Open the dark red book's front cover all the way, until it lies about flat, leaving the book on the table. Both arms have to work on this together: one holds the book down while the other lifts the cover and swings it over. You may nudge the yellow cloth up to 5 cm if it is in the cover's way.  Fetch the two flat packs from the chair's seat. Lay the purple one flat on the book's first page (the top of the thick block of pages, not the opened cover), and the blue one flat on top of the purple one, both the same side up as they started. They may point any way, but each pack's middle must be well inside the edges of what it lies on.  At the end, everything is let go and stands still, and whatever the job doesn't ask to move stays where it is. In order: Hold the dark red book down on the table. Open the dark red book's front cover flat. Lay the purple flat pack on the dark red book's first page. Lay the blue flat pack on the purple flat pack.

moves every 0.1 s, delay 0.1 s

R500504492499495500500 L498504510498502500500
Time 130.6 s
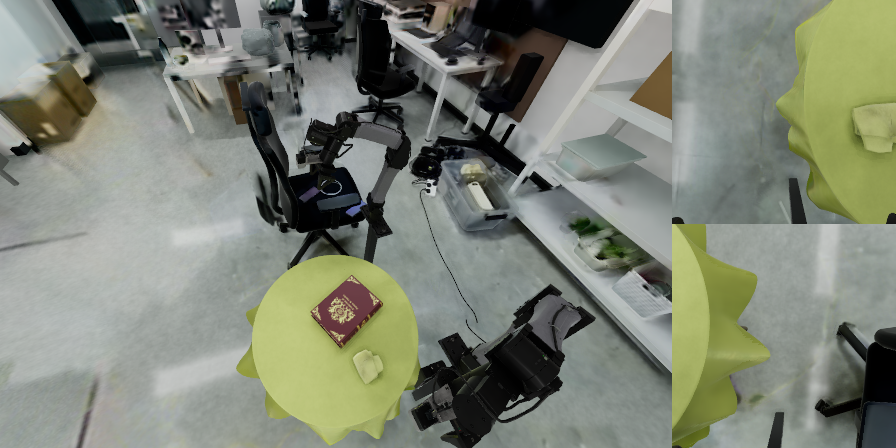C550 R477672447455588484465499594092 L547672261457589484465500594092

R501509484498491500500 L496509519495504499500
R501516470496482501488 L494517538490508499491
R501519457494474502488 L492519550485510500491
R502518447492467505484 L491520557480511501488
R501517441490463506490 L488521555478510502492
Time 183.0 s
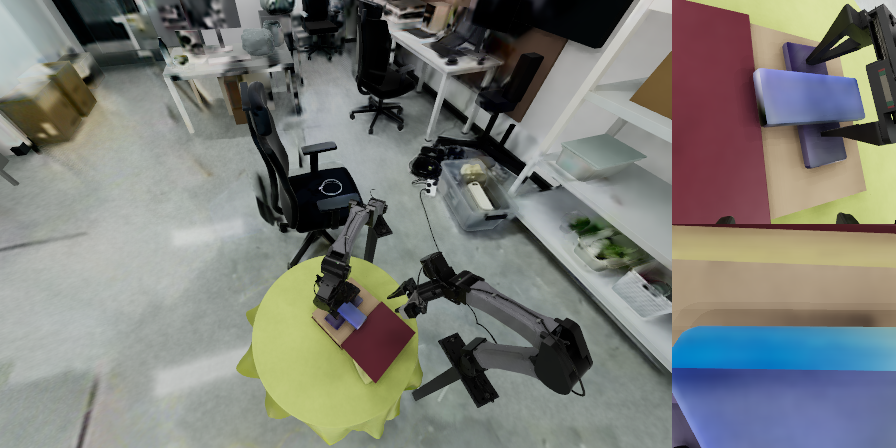C550 R506733341518597484568499573086 L544709336421561494452445568047

R501495501
R501485501498500500500
R501475500496500501500
R502456502493500502500
R502437504490500503500
R508428519492500502500
R513428534495500501500
R515446540500500499500
R514466539504500497500
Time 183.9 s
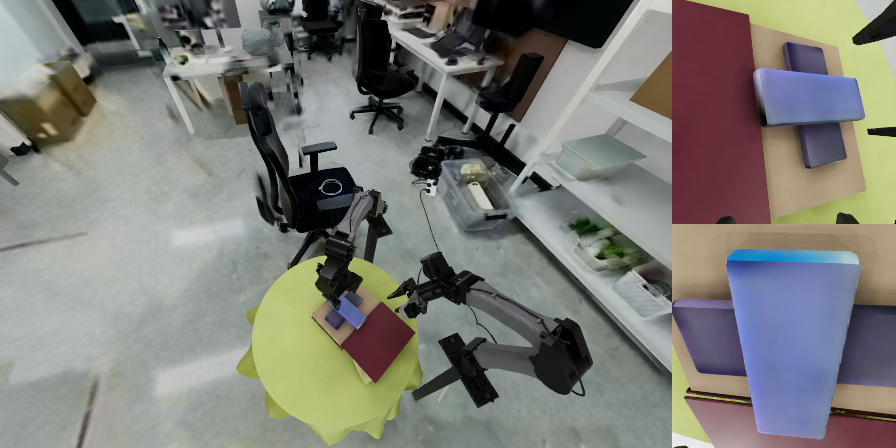C550 R507715345514596476568509573086 L544709336421561494452445568047

R509485527504500497500
R506495519505500497500
R503495514503500498500
R501491511
R501491510
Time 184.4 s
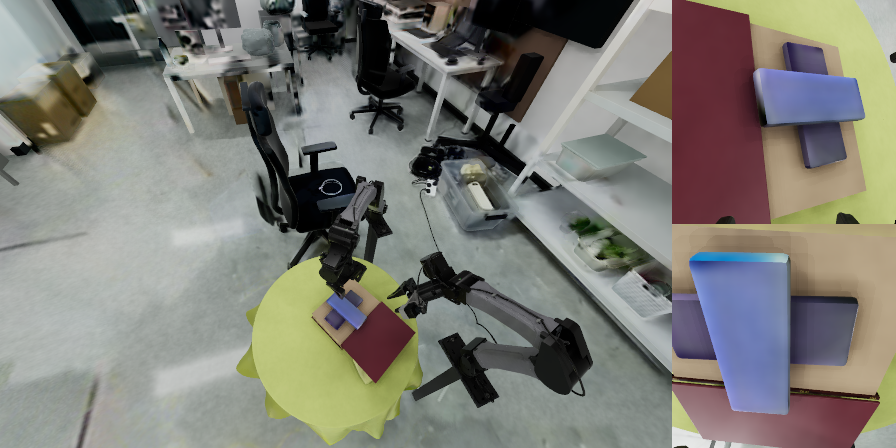C550 R510711350515597479568506573086 L544709336421561494452445568047

R501491510
R502491509
R502492506
R502495504
R501499502
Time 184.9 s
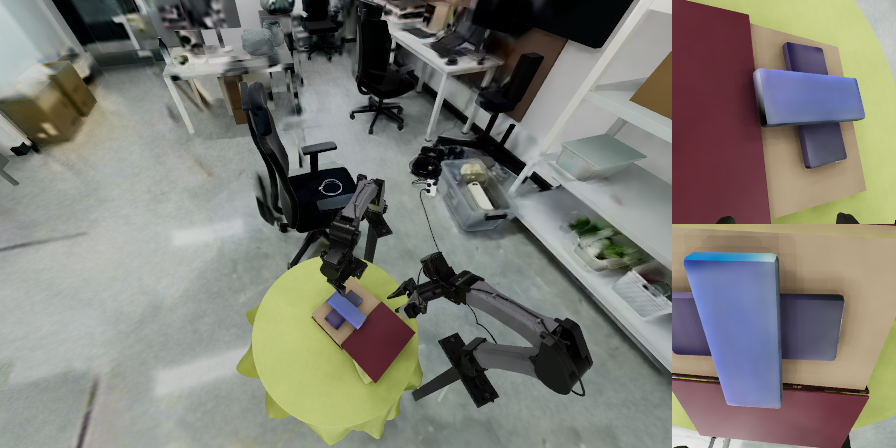C550 R511709352515597479568505573086 L544709336421561494452445568047

hold
hold
hold
hold
hold
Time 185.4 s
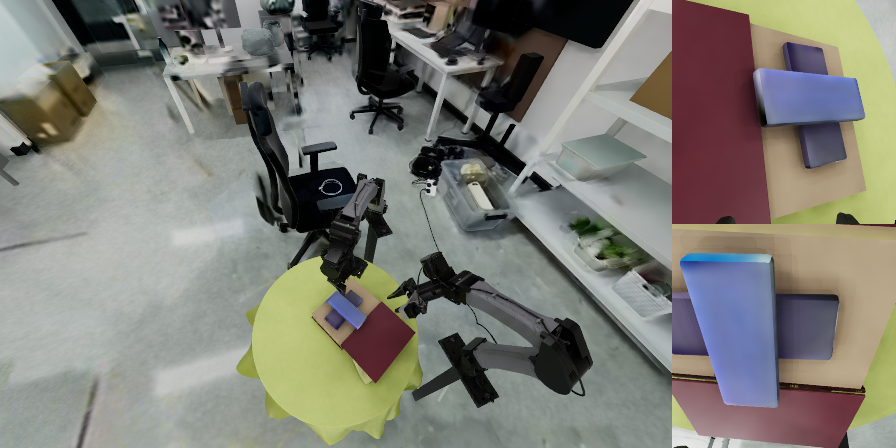C550 R511708353515597480568504573086 L544709336421561494452445568047

hold
hold
hold
hold
hold
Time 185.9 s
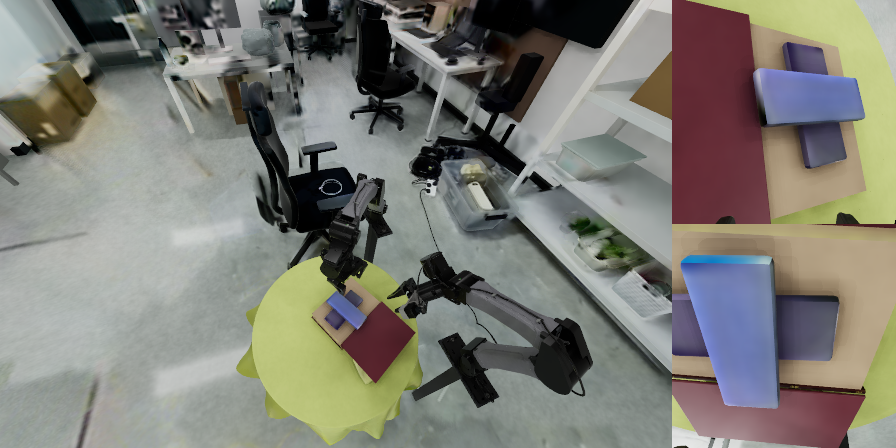C550 R511709353515597480568504573086 L544709336421561494452445568047

hold
hold
hold
hold
hold
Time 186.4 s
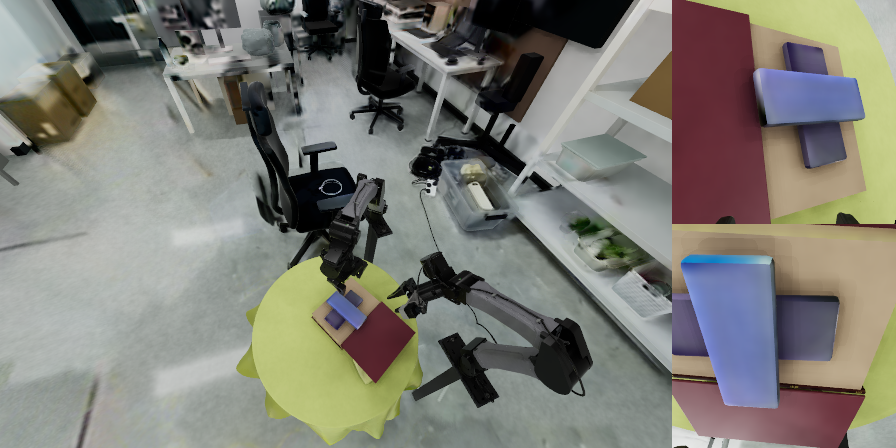C550 R511709353515597480568505573086 L544709336421561494452445568047

done
